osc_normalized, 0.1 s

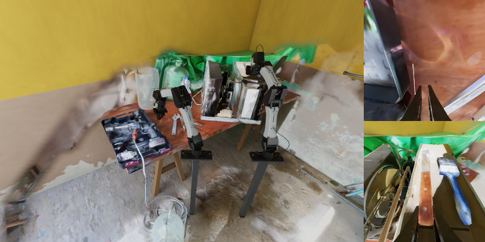R 537 -187 400, 87 -3 -49, -3 -100 0, 25. L 336 526 72, 3 22 -97, 51 -84 -18, 13. Camera -818 308 874, 82 2 -58, 3 -100 1

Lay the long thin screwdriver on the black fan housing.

[-0.001, 0.003, -0.001, -0.002, 0.004, -0.001, 1.00, 0.002, 0.017, -0.008, 0.003, 0.014, 0.015, 0.73]
